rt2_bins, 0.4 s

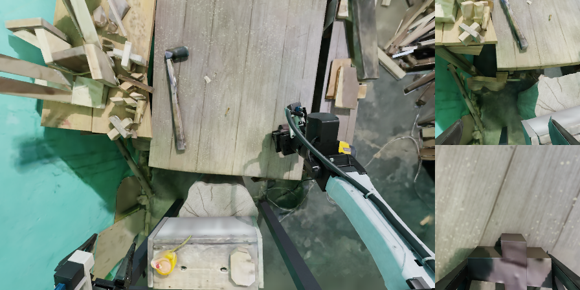R 503 -230 -123, 33 15 -93, 26 -96 -7, 74. L 249 226 106, 65 -14 -74, -22 -98 0, 87. Camera 492 -31 500, -5 4 -100, 0 -100 -4

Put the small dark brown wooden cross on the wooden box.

0 114 137 161 128 127 133 165 128 128 128 128 128 128 11
